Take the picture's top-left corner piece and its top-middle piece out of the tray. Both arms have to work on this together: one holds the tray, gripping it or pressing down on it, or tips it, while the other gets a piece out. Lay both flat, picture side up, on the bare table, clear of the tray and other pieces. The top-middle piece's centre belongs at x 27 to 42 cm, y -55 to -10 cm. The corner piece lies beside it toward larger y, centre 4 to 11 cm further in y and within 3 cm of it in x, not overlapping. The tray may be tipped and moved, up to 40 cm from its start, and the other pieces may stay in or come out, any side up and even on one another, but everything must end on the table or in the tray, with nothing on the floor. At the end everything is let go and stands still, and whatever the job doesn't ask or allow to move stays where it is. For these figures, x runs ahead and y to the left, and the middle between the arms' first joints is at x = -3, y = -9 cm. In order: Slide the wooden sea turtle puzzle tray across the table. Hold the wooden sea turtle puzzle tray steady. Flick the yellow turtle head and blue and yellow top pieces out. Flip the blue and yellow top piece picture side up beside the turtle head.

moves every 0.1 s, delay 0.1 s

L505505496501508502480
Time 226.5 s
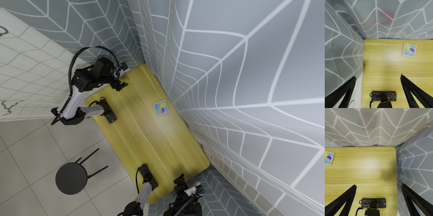C588 R532693153542588524554497416092 L438696302538589525556499417092

L510510492502516505480
L519519486502522507491
L525524482503526507500
L528527481503527507500
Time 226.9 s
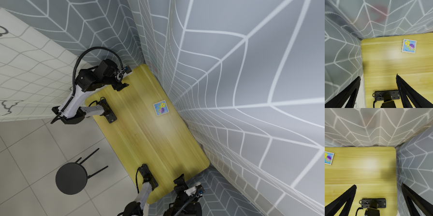C588 R532693153542588524554497416092 L442700299537591520544502410073

L527527482504527508500
L527528482504527508500
L527529483504527508500
L527529484504527507500
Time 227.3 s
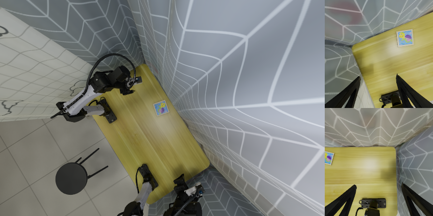C588 R532693153542588524554497416092 L451709293535593512518506402073

L527529484504527507500
L526530484504527507500
L526530485504528508500
L526531486504528508500
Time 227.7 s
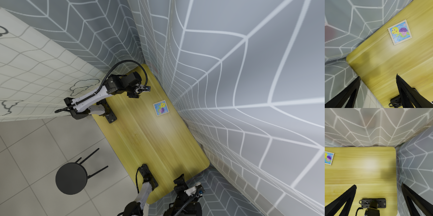C588 R532693153542588524554497416092 L460719288530595506490509401073

L527532486504528507500
L527531487504528506500
L526531487504528506500
L526531488504528506500
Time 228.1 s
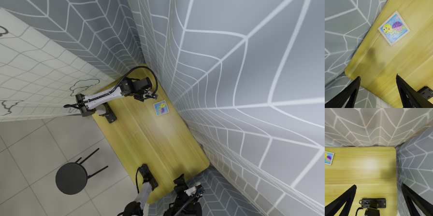C588 R532693153542588524554497416092 L468730283522598501463509408073

L528530489504528506500
L529528491504529505500
L531527493504529504500
L530527494504529503500
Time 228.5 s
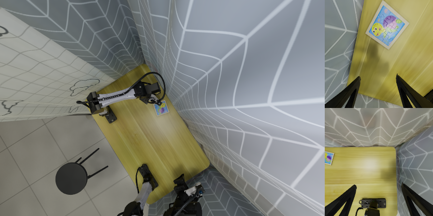C588 R532693153542588524554497416092 L475743279511599498439505421073

L528526495504527503500
L521517496503521501500
L518514497503519500500
L517511498502517500500
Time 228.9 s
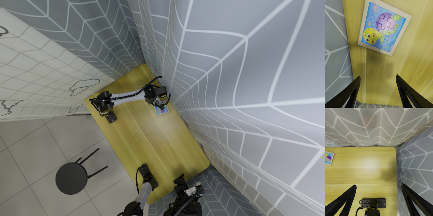C588 R532693153542588524554497416092 L481753278505600498422502438073

L517512498502515500500
L514512497502513500500
L512509498501512500500
L512504498501509499500
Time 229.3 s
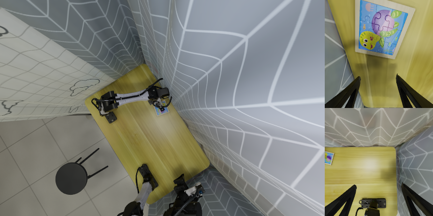C588 R532693153542588524554497416092 L483757277502600498414501448073

L511504499501510500500
L510505498501511500500
L509506497501513501500
L508507497501514502500
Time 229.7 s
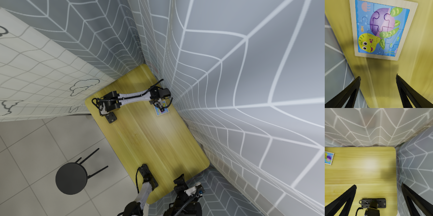C588 R532693153542588524554497416092 L485760278501600499411500455073

L508505498501513501500
L507502498501509500500
L505499498501506500500
L506498498500504499500
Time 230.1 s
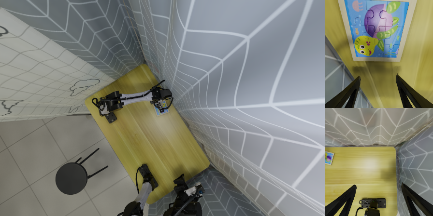C588 R532693153542588524554497416092 L486762278499600500407499464073

L506498498500503499500
L506498498
L504499497
L502500498
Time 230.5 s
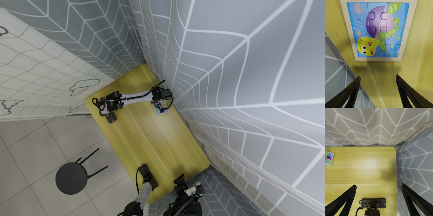C588 R532693153542588524554497416092 L487761277500600500406500466073

hold
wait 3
L500507497
L500514496500499500500
L498521494
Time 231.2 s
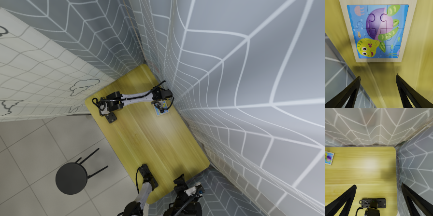C588 R532693153542588524554497416092 L488762277500600501406500467073

L495527493
L493525494499498503500
L493521496499498503500
L496514494499498502500
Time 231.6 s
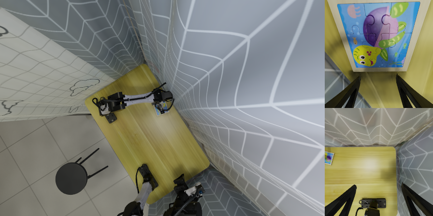C588 R532693153542588524554497416092 L488767276500600501405501468073

L497509490
L500505486
L502503483499500500500
L507502476499504500500
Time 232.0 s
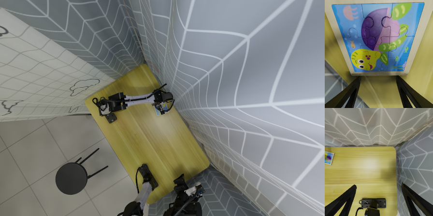C588 R532693153542588524554497416092 L489768274500600501405500468073

L511500473499507499500
L513500466499512499500
L513500461499517500500
L508501472499513500500
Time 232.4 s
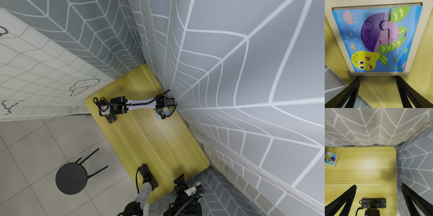C588 R532693153542588524554497416092 L493768265501600502402501478073

L504502471499510500500
L500503466498507501500
L500503468498505501500
L498504461498503501500
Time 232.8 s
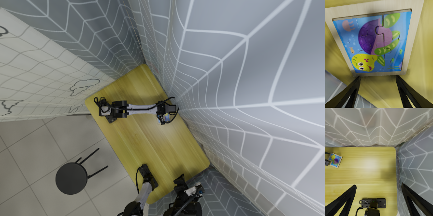C588 R532693153542588524554497416092 L495767255502600502401502490073

L496505460
L496505466498498501500
L494505464498492501500
L492505462498487501500
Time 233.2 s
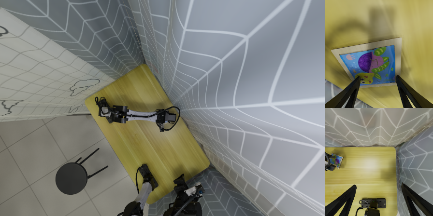C588 R532693153542588524554497416092 L494767243502600502400502495073

L491505466498487502500
L491505463498484502500
L492505463498481501500
L495504470498482501500
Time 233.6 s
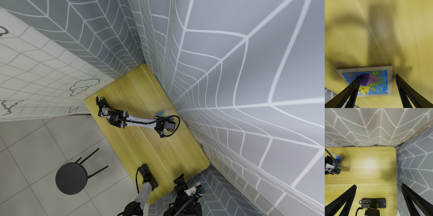C588 R532693153542588524554497416092 L493768231502600501401502485073

L495504467498481501500
L497503463498479501500
L497503461499479501500
L499503462499481501500
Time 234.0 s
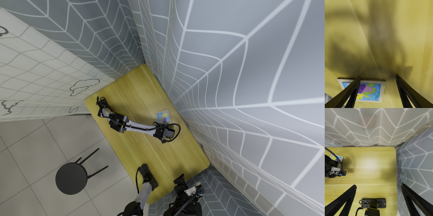C588 R532693153542588524554497416092 L492768220502600501405502470073

L502502471499484500500
L504502479499487500500
L501498491499490501500
L499495498499493501500
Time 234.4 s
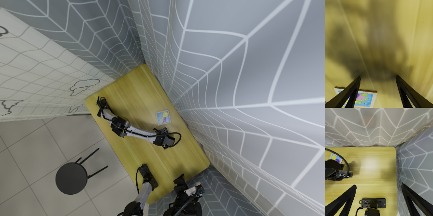C588 R532693153542588524554497416092 L492768210501600501409502459073

L498486502499495500500
L499477504499497499500
L497472502498497499500
L495468500498497498500
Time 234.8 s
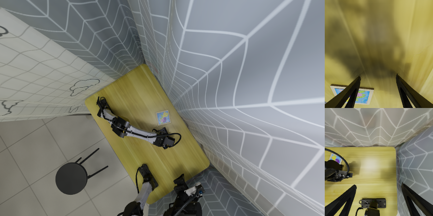C588 R532693153542588524554497416092 L490767210497600503410499457073

L498472499498497497500
L502474498497497495500
L505476497497498494500
L504478498497498494500
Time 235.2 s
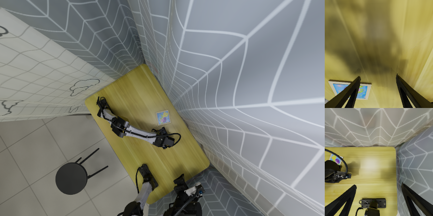C588 R532693153542588524554497416092 L488765211495600504410497456073

L504478498497498495500
L503478498497498495500
L503482498497498496500
L502490499498499497500
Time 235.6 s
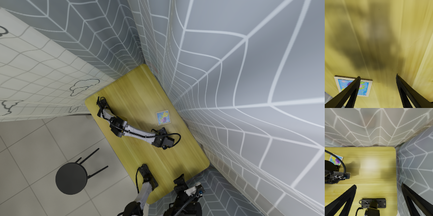C588 R532693153542588524554497416092 L489761211498600502410499456073

hold
L498503501
L498504501
L498504501
L498503501
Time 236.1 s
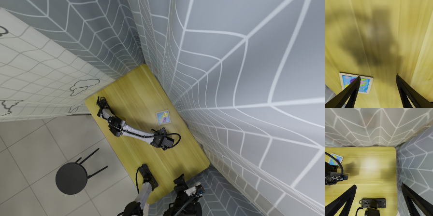C588 R532693153542588524554497416092 L489759210499600501411500455073

L499502501
hold
hold
hold
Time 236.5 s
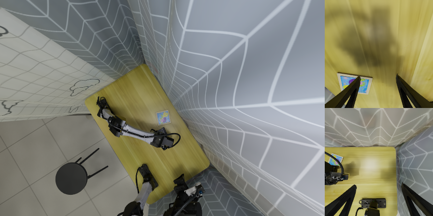C588 R532693153542588524554497416092 L489759211499600501411499455073

hold
L500498512500501500500
L500497524500503500500
L501495536500505500500
L503494545500506500500
L503495542500507500500
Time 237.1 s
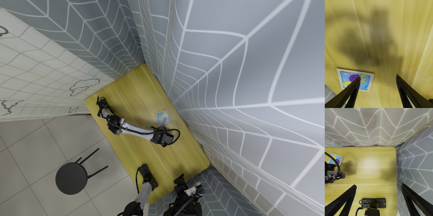C588 R532693153542588524554497416092 L488759218498600501410499456073

L503497541500509500500
L503498541500510500500
L502499539501510500500
L503500540500510500500
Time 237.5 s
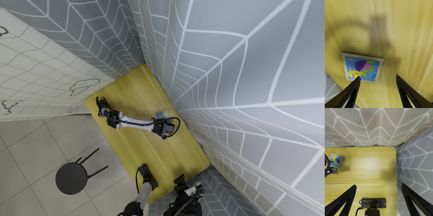C588 R532693153542588524554497416092 L489758232498600500408499460073

L504500541500510500500
L504501540500509500500
L504503541500511500500
L504506541501513500500
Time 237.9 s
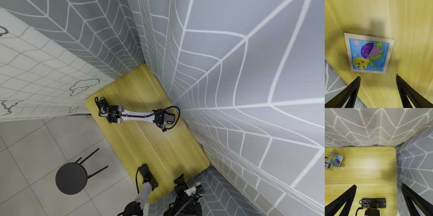C588 R532693153542588524554497416092 L490758245498600500406498465073

L503506535501513500500
L502512530501510501500
L501518526501507501500
L501525518501505502500
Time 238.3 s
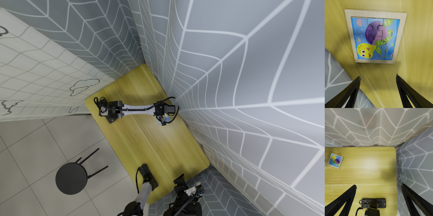C588 R532693153542588524554497416092 L492759256501600500404501473073

L499530510501504503500
L498527504500503504500
L495529501500502506500
L496530499500502506500
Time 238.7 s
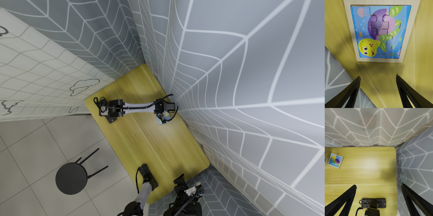C588 R532693153542588524554497416092 L494762259504600500403504475073

L495532498500501506500
L494529498500501506500
L494527499500501506500
L495527499500501506500
